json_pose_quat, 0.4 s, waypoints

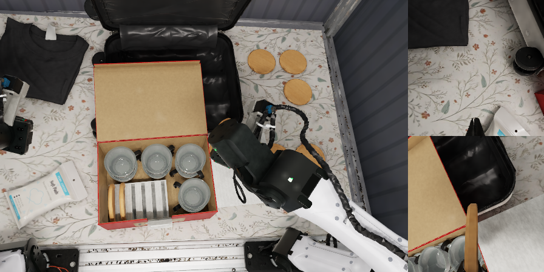R 241 -135 234, 64 9 -77, -30 -89 -35, 7. L 292 306 182, 54 -15 -83, -26 -97 1, 0. Camera 1 7 886, 35 -13 -93, -4 -99 12
{"right": {"position": [0.241, -0.135, 0.234], "rotation": [0.121, -0.917, 0.204, -0.319], "gripper": 0.007}, "left": {"position": [0.292, 0.306, 0.182], "rotation": [0.041, 0.948, -0.125, 0.290], "gripper": 0.000}}

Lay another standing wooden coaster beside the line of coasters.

{"right": {"position": [0.331, -0.236, 0.224], "rotation": [0.268, -0.808, 0.397, -0.342], "gripper": 0.000}, "left": {"rotation": [0.041, 0.948, -0.125, 0.291]}}
